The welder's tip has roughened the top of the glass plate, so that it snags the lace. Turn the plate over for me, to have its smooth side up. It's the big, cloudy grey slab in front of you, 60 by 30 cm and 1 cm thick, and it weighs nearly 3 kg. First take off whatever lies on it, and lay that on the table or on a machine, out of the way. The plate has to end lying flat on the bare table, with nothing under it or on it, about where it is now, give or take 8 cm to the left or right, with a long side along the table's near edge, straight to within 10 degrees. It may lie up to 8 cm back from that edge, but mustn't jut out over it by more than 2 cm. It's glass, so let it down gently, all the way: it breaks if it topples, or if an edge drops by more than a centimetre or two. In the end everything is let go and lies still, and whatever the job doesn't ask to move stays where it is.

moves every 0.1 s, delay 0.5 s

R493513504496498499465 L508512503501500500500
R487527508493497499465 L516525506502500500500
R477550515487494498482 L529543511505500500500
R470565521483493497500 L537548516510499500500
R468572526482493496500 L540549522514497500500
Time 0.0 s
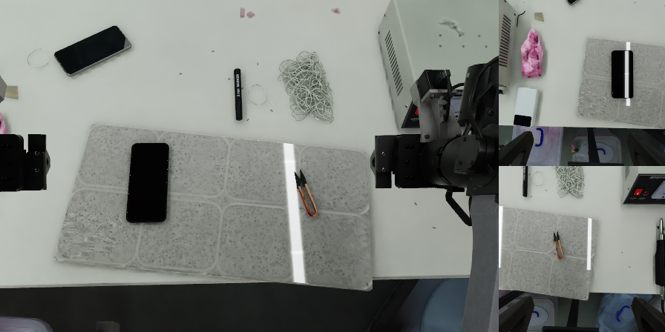C564 R567643321497590544600502504092 L429645320497589546600501503092

R468572528482494496500 L538548528517494500500
R470570527483495496500 L538547533518493499500
R470568526484495496500 L538547535519492499500
R475561519487496496500 L538544537520492498500
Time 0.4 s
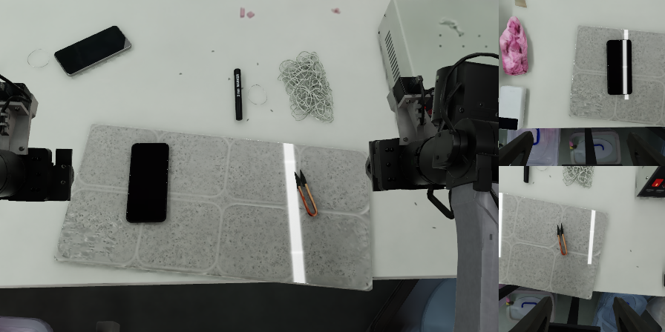C564 R561653323494594534599502511058 L436658320501591541600500499092

R481554514490497496500 L538544538519492497500
R490539507495499497500 L530539539517493497500
R496529503498500498500 L524532538516493497500
R499518499 L513516537514493497500
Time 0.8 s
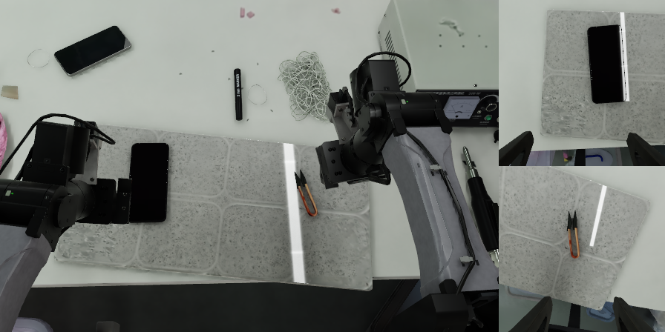C564 R551674330494599514598503520058 L449679321501591543600501495092

R500510498 L508507533512495497500
R500506498 L503498524510496497500
R500505497498501498500 L501495516508496498500
R500505495497501498500 L499495509506497499500
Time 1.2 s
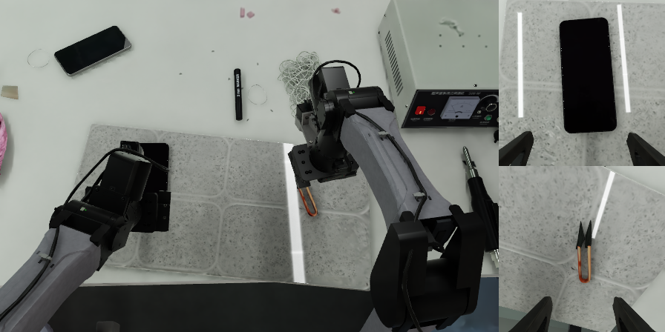C564 R544693336496600501597503526058 L462701327500586550600503496092

R501505494497501498500 L498497506504497500500
R500505494497501498500 L497499504502497500500
R500505495497500499500 L497499504502497500500
R500503497 L498499503
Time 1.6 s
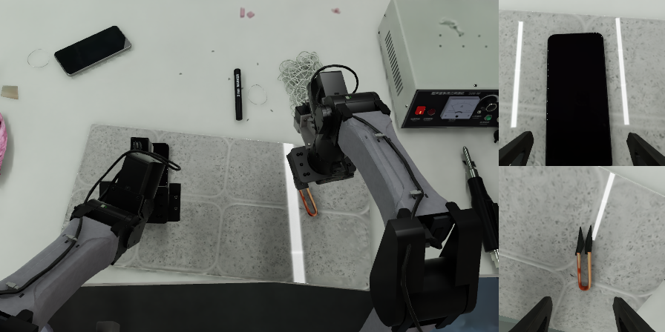C564 R544695337496600503597503526058 L465706335500582557600501499092

R500502498 L499500502
hold
hold
hold
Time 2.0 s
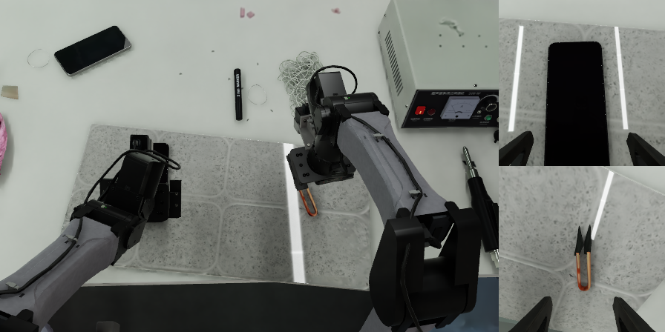C564 R544696337497600502597502525058 L465705336500581559600500500092

hold
hold
hold
hold
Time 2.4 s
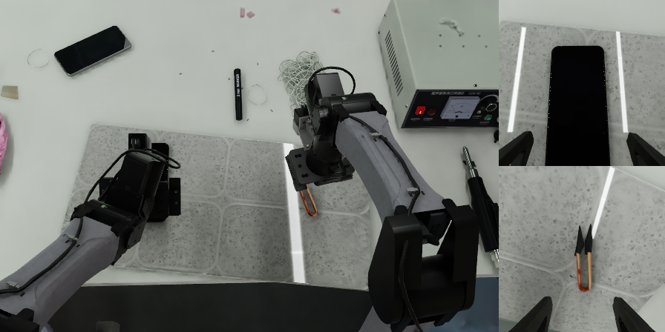C564 R544697337497600501597502525058 L465704337499580560600500501092

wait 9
R501510501 L498508506
R502522501 L497516512
R502528503 L498519515
R501528509503499500500 L499516515
R500522514506499501500 L503510516503503499500
R500518516507499501500 L504508516503503499500
R500516516506499501500 L504508514503503499500
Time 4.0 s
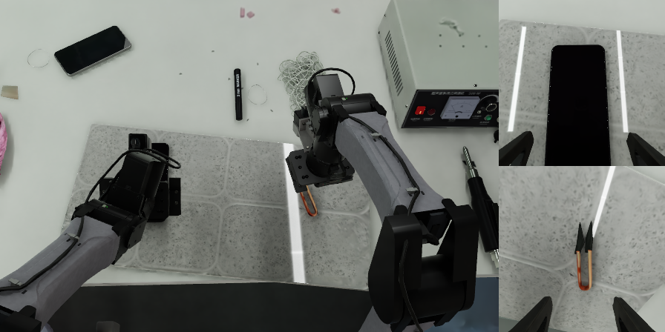C564 R544698335498600499597502525058 L465706337499580559600500502092

R500516515506499501500 L504508513502503499500
R500515514505499500500 L503508508500503500500
R501514512505499500500 L502507503498503500500
R501509513505499501500 L501507498496503500500
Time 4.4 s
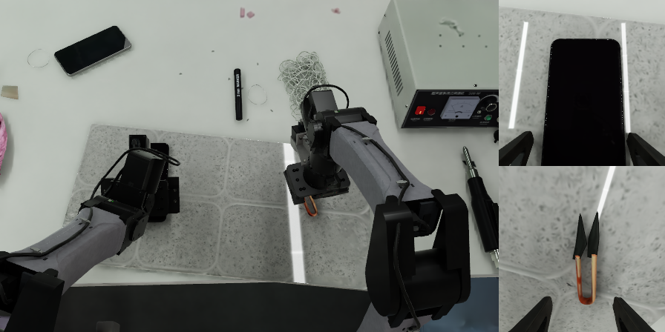C564 R544707333498600495597503525058 L463713341497581558600501504092

R501505512505499500500 L501508497496503500500
R501503511505499500500 L501508497496503501500
R501503510504499500500 L500507497496503501500
R501503510504499500500 L500507496496503501500
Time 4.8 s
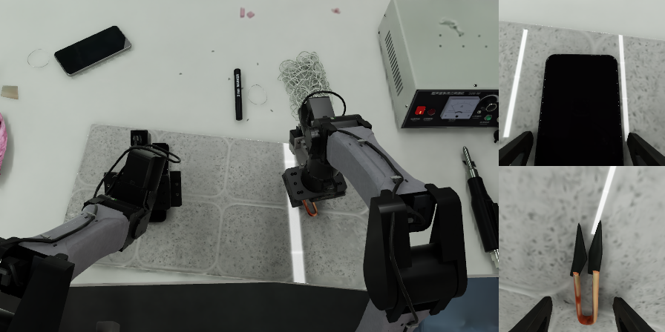C564 R544711334498600496597503525058 L464713345498578563600500504092

R501503510504499500500 L500507495495502501500
R501503510504499500500 L500507494495502501500
R501503510504499500500 L500507494495502501500
R501503510504499500500 L500507494496502501500
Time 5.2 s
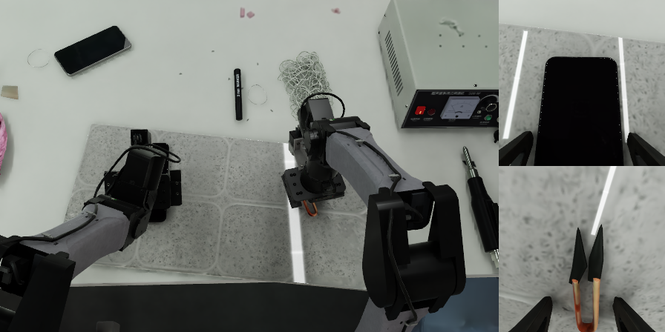C564 R544713334498600497597503525058 L464713346498577563600500504092

R501503510504499500500 L500507494496502501500
R501502510504499500473 L500504494496502501493
R501500510504499500473 L500499494496501501493
R501500509504499501462 L500499494496501501476
R501500508503499501476 L499499495497501501480
R501500507503499501489 L499499495498500501489
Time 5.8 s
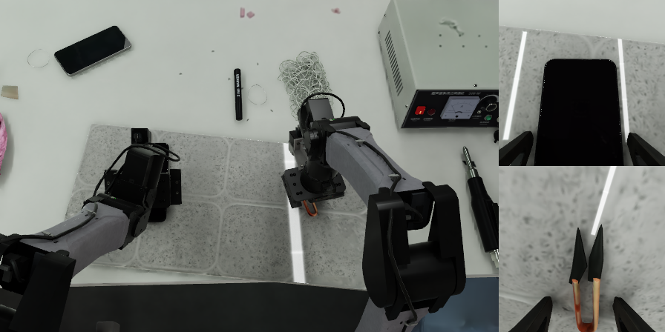C564 R544713334498600497597503525058 L464713346498577563600500503092

R501500506502499501491 L499499495498500501489
R501500506502499500491 L499499495498500501489
R501500506502499500491 L499499495
R500486506 L499483496
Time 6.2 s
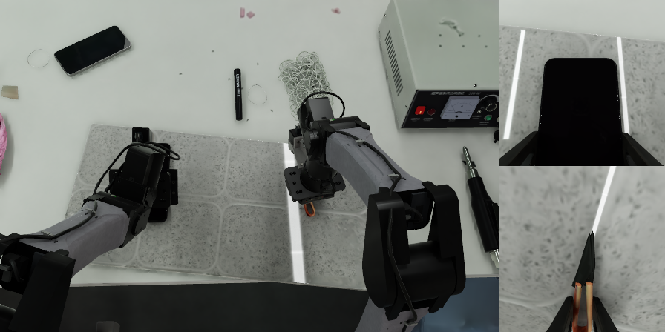C564 R544713335498600498597502525018 L464713346499578562600500502077

R500472505 L499467496
R514454506502501500490 L498453514499502500490
R529441503502503500490 L499441537503503499490
R554452498501507500490 L501445572508505497490
R572465494500508500490 L502461593510507497490
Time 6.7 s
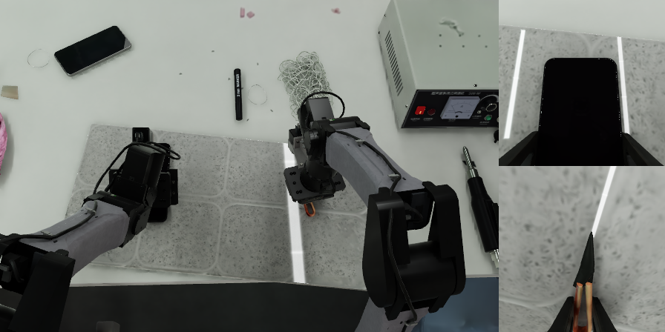C564 R544713335498600498597502525017 L464713346499579561600500502077

R580479492499508500490 L503483598508509498490
R579485493500507500490 L503491596507510498490
R577487497501505500490 L505485597509511498490
R576491499500505501490 L505476602511511497490
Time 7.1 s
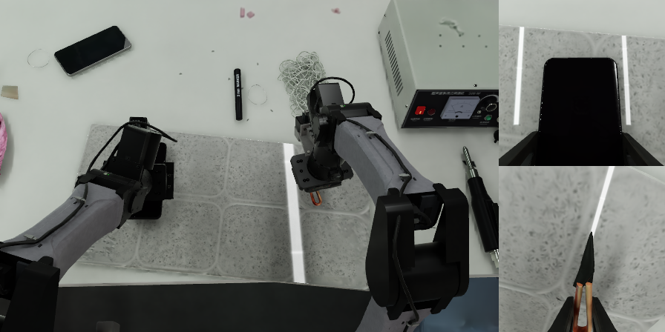C564 R549705339498600501597502524017 L463705348498585553600502501077

R573498500499504501490 L505479594512510497490
R569503498498504501490 L504488583511509498490
R548514497 L504502555508507499490
R531523497 L505511536507505499490
